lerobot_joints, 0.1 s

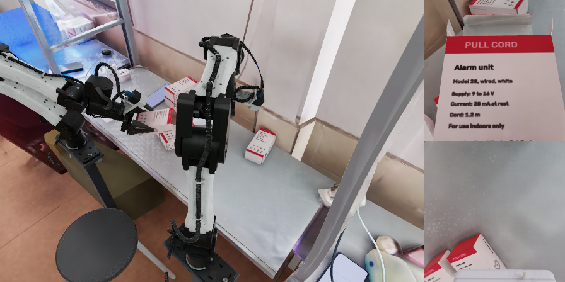R joints 31 103 104 -79 -1 83, 320 -118 202, 17 12 -98, -77 -60 -20, 54. L joints -56 45 16 5 -8 8, 187 77 143, 63 -67 -40, -77 -61 -19, 65. Camera -179 -510 750, 51 45 -73, 66 -75 0
{"right_j1.pos": 30.5, "right_j2.pos": 103.2, "right_j3.pos": 103.8, "right_j4.pos": -79.0, "right_j5.pos": -0.8, "right_j6.pos": 82.9, "right_grip.pos": 57, "left_j1.pos": -55.9, "left_j2.pos": 45.2, "left_j3.pos": 16.3, "left_j4.pos": 5.1, "left_j5.pos": -8.4, "left_j6.pos": 8.2, "left_grip.pos": 69}

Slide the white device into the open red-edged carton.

{"right_j1.pos": 35.6, "right_j2.pos": 105.7, "right_j3.pos": 111.1, "right_j4.pos": -84.8, "right_j5.pos": 4.4, "right_j6.pos": 87.4, "right_grip.pos": 47, "left_j1.pos": -55.9, "left_j2.pos": 45.2, "left_j3.pos": 16.3, "left_j4.pos": 5.1, "left_j5.pos": -8.4, "left_j6.pos": 8.2, "left_grip.pos": 66}
